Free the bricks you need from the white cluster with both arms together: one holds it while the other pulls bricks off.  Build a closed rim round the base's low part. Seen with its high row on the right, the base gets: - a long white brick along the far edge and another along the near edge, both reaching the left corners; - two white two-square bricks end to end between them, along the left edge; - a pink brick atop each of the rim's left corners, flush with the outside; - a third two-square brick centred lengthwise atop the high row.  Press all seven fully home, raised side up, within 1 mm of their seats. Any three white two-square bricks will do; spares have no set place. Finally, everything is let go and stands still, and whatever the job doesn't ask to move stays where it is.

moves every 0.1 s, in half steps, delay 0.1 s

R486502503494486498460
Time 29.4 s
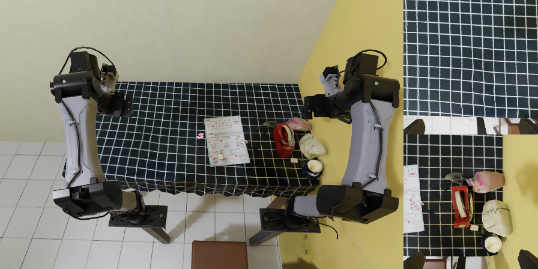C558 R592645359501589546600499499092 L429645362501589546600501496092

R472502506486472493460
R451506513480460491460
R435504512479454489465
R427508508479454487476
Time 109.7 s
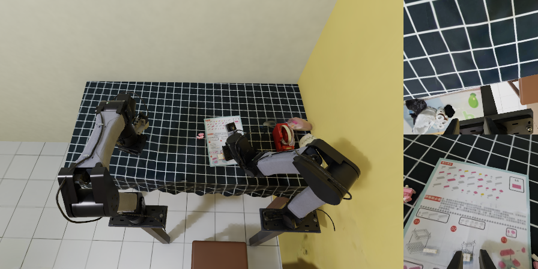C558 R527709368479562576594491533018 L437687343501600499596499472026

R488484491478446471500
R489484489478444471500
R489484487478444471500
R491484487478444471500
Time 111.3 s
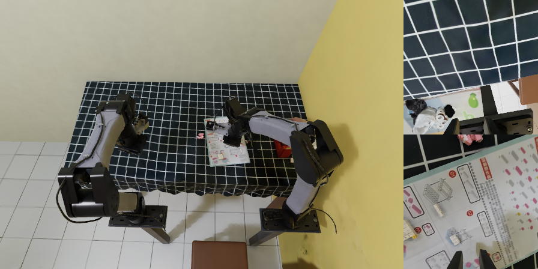C558 R525708370482595525522479595018 L437687343501600499596499472026

R516504465466450470500
R518502463466450470500
R522506463468456472500
R524508465470462472500
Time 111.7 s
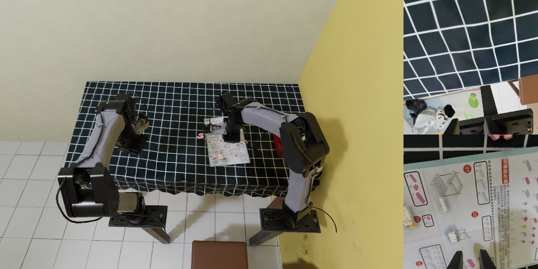C558 R525709371490599513500487599018 L437687343501600499596499472026

R524510463471464474500
R520504465477472481500
R516496465481480487500
R512490467482486491500
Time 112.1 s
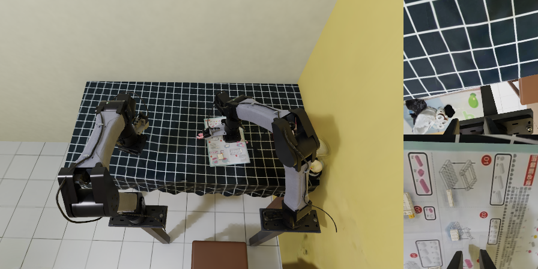C558 R527712371498600506486494599018 L437687343501600499596499472026

R510490471484490493500
R508490472486492493500
R508490472486492493500
R508492472486492493500
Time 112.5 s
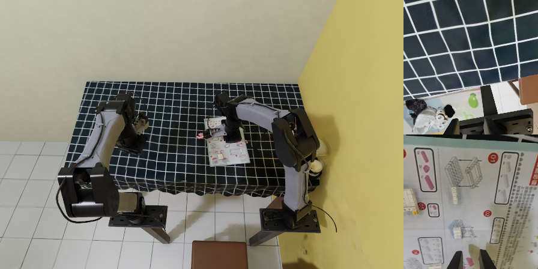C558 R527712370499600505484495599018 L437687343501600499596499472026

R508492472484492495500
R510492473484494495500
R508490472484494495500
R508490472484494495500
R508490472484494495500
R508492472484494495500
R510492473484494495500
R510494473486494495500
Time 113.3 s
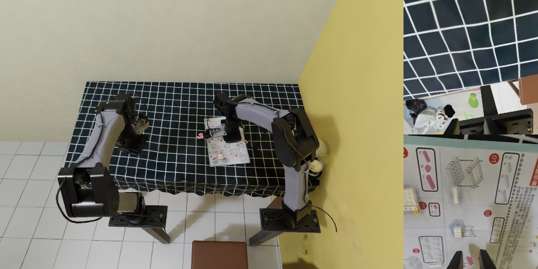C558 R527712370499600505483495598018 L437687343501600499596499472026

R510494473486496495500
R508494472486496495500
R508496472486496495500
R508494472486496495500
R507494474486496495500
R507494474486496495500
R507496474488496495500
R507496474488496497500
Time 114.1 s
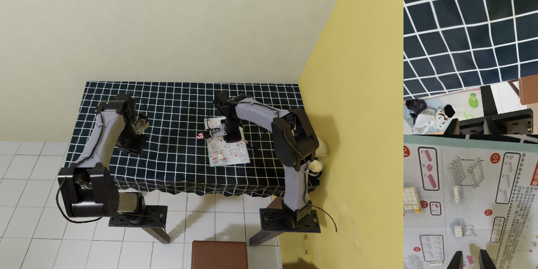C558 R527711370499600504483496598018 L437687343501600499596499472026

R507496474488496495500
R508496472486496495500
R508496472486496495500
R507502474488496495500
R507508474488498497500
R507514474486498497500
R507518474488498495500
R507522474488498497500
R507522474488500497500
R507522474488500497500
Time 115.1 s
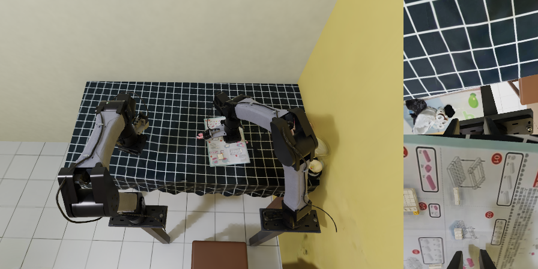C558 R527713370500600504483496598018 L437687343501600499596499472026

R507522474488500497500
R507520474488498497500
R508518472488498497500
R507516474488498497500
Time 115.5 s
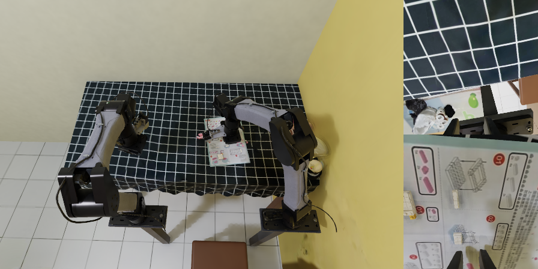C558 R527714370500600504483496598018 L437687343501600499596499472026

R508514472488498497500
R508512472488498497500
R508512472488498497500
R510512473488498497500
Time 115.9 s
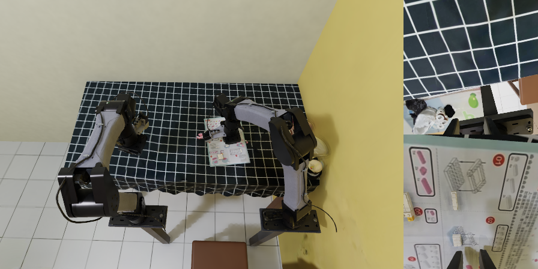C558 R527715370500600504483496598018 L437687343501600499596499472026

R508510472488498497500
R510510473488500497500
R508510472488500497500
R508510472488498497500
R508510472488498497500
R510510473488498497500
R508510472488498497500
R508510472488498497500
R508510472488498497500
R510510473488500497500
R508510472488498497500
R507508474488498497500
R505506476490498497500
R505506476490500497500
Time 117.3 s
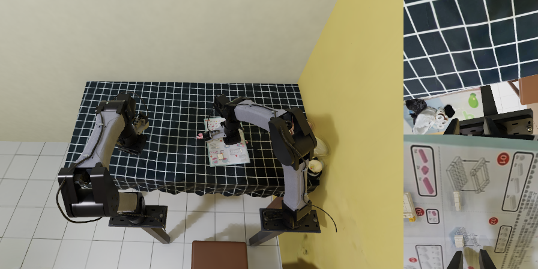C558 R527715370500600503483497598018 L437687343501600499596499472026

R505506476490500497500
R505506476490498497500
R507506476490498497500
R507506476490498497500
R507506476488500497500
R507506478490500497500
R505508478490500497500
R505510478490500497500
R507512478490500497500
R505512478490500497500
R505512478490500497500
R505512480490500497500
R505514480490500497500
R505512482492500500500
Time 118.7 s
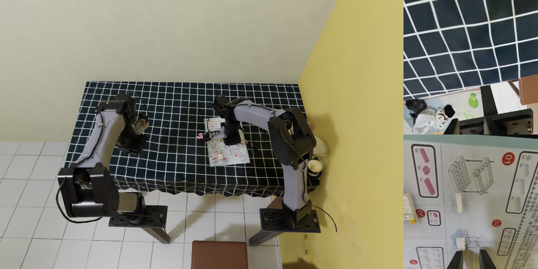C558 R527716369501600502483498598018 L437687343501600499596499472026

R505510482492500500500
R503508482492500500500
R503506482492500500500
R503506482492500500500
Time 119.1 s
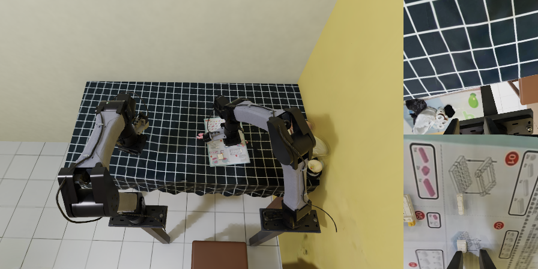C558 R528717369501600502483498598018 L437687343501600499596499472026

R503506482492500500500
R503506482492500500500
R503506482492500500500
R503506482492500500500
R503506484492500500500
R503506484492500500500
R503504484492500500500
R503504484492500500500
R503504484492500500500
R503504486494500500500
R503504486494500500500
R503504486494500500500
R503460486494500500500
R503414486494500500500
R503424486494500500500
R498438498
R500460500
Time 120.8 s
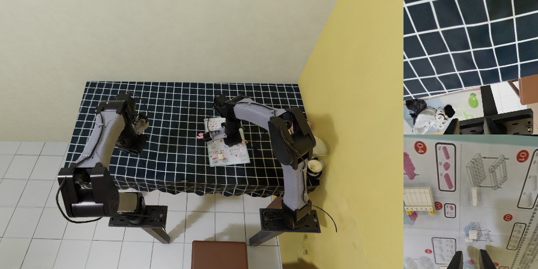C558 R528714366502600496483504598018 L437687343501600499596499472026

R500470504506500502500
R498476506508500502500
R498482504508500502500
R498480504508500502500
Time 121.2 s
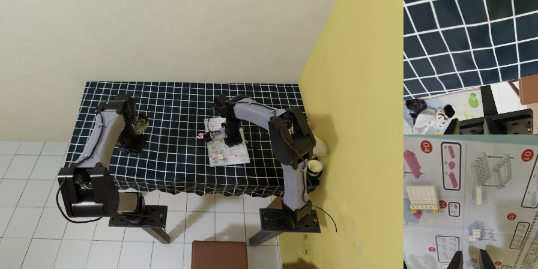C558 R529714366503600495483506598018 L437687343501600499596499472026

R495478510510500505500
R493472516512500505500
R493472516512500505500
R493472516512500505500
R493472516512500505500
R493472516512500505500
R493472516512500505500
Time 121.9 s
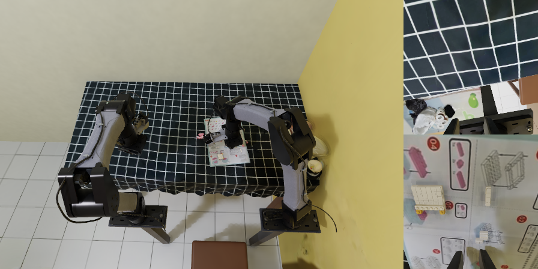C558 R529714364503600494482507598018 L437687343501600499596499472026

R495476516510500505500
R497484514508500502500
R499494510
R500498508
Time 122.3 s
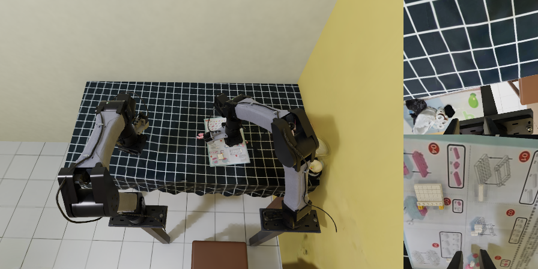C558 R528711365501600497482503598018 L437687343501600499596499472026

R500498508
R500498508
R500498508
R500498508
R500498508
R500498508
R500498508
R500498508
R500498508
R500498508
R500498508
R502498506
R500498506
R500498506
R500498504
R500504506
R500510506
R500514506
R502518504
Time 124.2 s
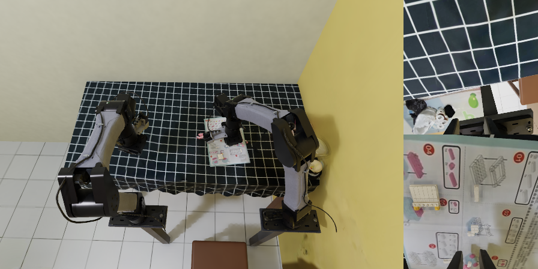C558 R528711366501600499482501598017 L437687343501600499596499472026

R502522500
R504526498
R506528496
R508532492494500496500
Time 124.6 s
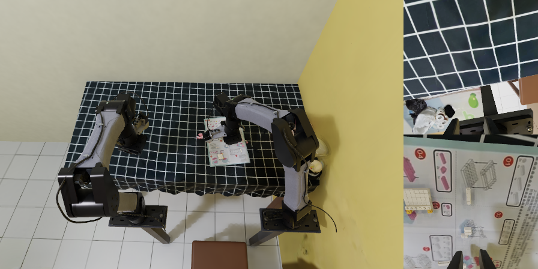C558 R527711368499600501482499598017 L437687343501600499596499472026

R511534491494500496500
R511534489492500496500
R511532489492500496500
R511530491492500496500
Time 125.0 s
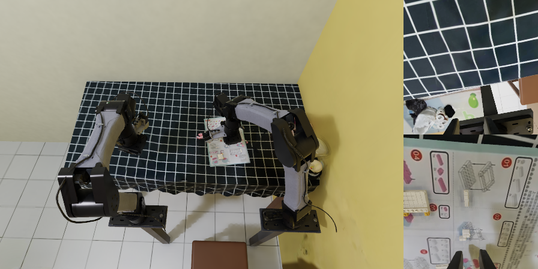C558 R527712368499600502482498598017 L437687343501600499596499472026

R511530489492500494500
R511530489492500494500
R511530489492500494500
R511530489492500494500
R511530489492500494500
R511530489492500494500
R511528489492500496500
R509524490492500496500
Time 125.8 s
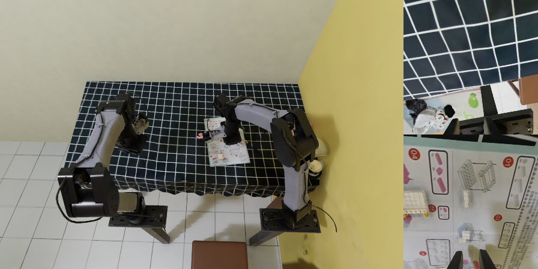C558 R527713368500600501482499598017 L437687343501600499596499472026

R506512494
R504504498
R502502500
hold
R502502500
R502502500
R502502500
hold
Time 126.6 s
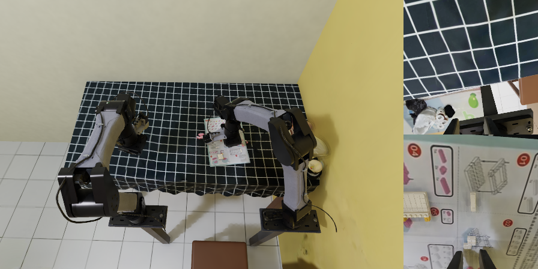C558 R528716367501600499482501598017 L437687343501600499596499472026

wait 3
R502502500
hold
R500504500
R500506500
R500506500
R500506502
R500506502
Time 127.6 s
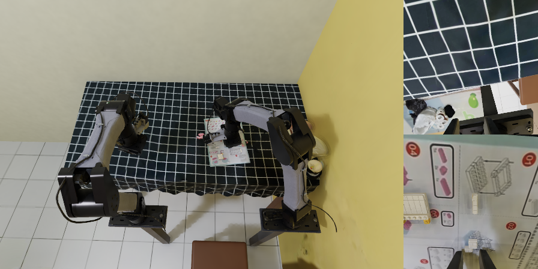C558 R528716367502600498482502598017 L437687343501600499596499472026

R500508502
R500506502
R500506502
R500504502
R500504500
R500504500
R500504500
R500506500
R500504500
R500504500
R500504500
R500504500
R500506500
R500504500
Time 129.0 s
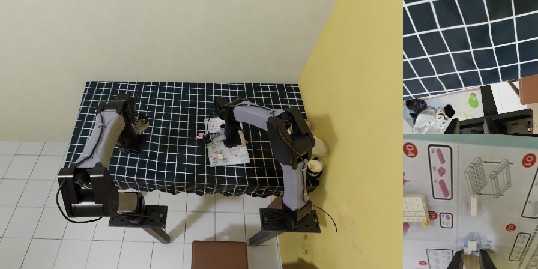C558 R528717367501600498482502598017 L437687343501600499596499472026

R500504498
R500504498
R502504496
R502504496
R502504496
R500504498
R500504498
R500504498
R502504498
R502504498
R502504498
R500504496
R500504496
R500502498
R500502498
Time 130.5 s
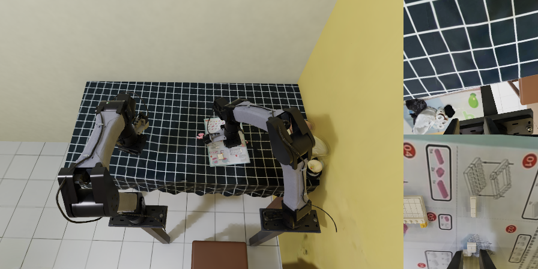C558 R528717367501600499482502598017 L437687343501600499596499472026

hold
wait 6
R500500500500500500489
R500498500500500500489
hold
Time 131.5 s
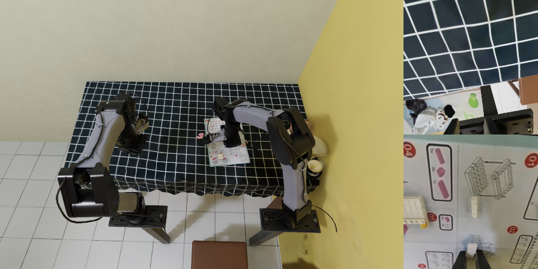C558 R528718367501600499482502598009 L437687343501600499596499472026

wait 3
R500464500
R500428500
R481424479
R466428464502498502500
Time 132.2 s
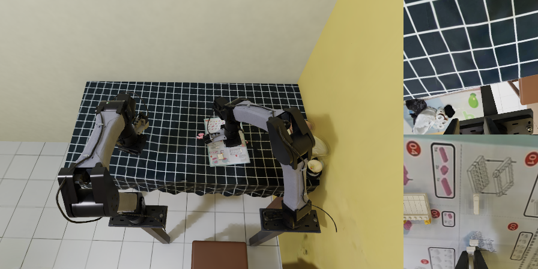C558 R528716367502600498482503598007 L437687343501600499596499472026

R461440448
R468446458
R478460465502502502500
R484470469
